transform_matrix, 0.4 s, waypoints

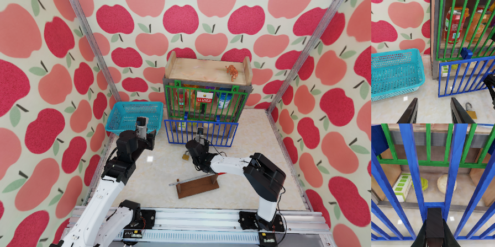R 392 -15 131, 95 -8 -31, -7 -100 4, 17. L 318 230 284, 91 -22 -34, -24 -97 0, 41. Camera -94 55 867, 62 1 -78, 2 -100 0
right matrix: 0.313 -0.074 0.947 0.392 0.011 -0.997 -0.081 -0.015 0.950 0.036 -0.311 0.131; gripper: 0.017
left matrix: 0.328 -0.238 0.914 0.318 -0.079 -0.971 -0.225 0.230 0.941 0.001 -0.337 0.284; gripper: 0.041

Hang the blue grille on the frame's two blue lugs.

right matrix: 0.260 -0.120 0.958 0.409 -0.044 -0.993 -0.113 -0.016 0.965 -0.012 -0.263 0.134; gripper: 0.000
left matrix: 0.327 -0.238 0.914 0.318 -0.079 -0.971 -0.225 0.231 0.942 0.002 -0.337 0.285; gripper: 0.042
